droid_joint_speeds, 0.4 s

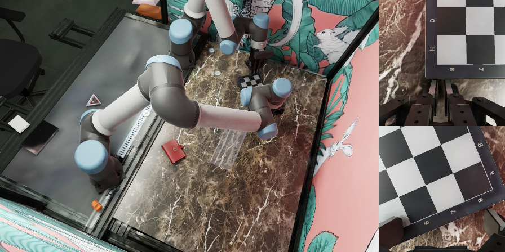R joints -204 -41 68 -120 -81 -72, 538 222 31, -4 15 -99, 95 31 1, 85. L joints -121 -80 141 -163 -104 49, 406 452 27, 20 -24 -95, -76 -65 1, 8. Camera 488 -523 1135, -20 42 -89, 90 44 0

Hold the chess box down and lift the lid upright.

[0.01, -0.01, 0.03, -0.04, -0.01, 0.02, 0.00, 0.00, 0.00, 0.00, 0.00, 0.00, 0.00, 0.91]
